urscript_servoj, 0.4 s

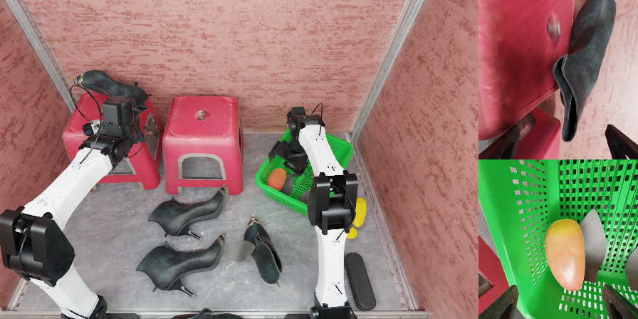R joints 5 131 125 -75 -12 38, 474 -229 114, 14 20 -97, -51 -83 -24, 83. L joints -13 99 91 -16 -24 -100, 522 259 308, 90 22 -38, 37 8 93, 89. Camera -121 -69 891, 63 -1 -78, 0 -100 1
servoj([0.0804, 2.2901, 2.1831, -1.3050, -0.2095, 0.6564]) # right
rq_move(31) # right
servoj([-0.2207, 1.7222, 1.5831, -0.2745, -0.4197, -1.7486]) # left
rq_move(15) # left

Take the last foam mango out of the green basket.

servoj([0.1191, 2.1845, 1.9013, -1.0259, -0.0763, 0.6349]) # right
rq_move(15) # right
rq_move(17) # left
